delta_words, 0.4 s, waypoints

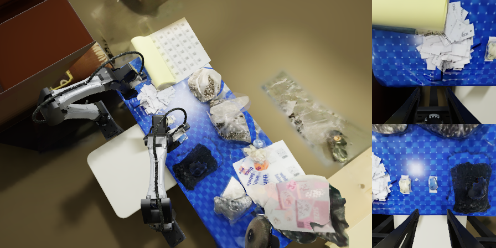R -59 1111 198, 28 94 20, 56 1 -83, 52. L -269 1143 444, 20 97 13, 56 0 -83, 48. Camera 1256, 0 97 24, 100 0 0

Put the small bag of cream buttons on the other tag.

done
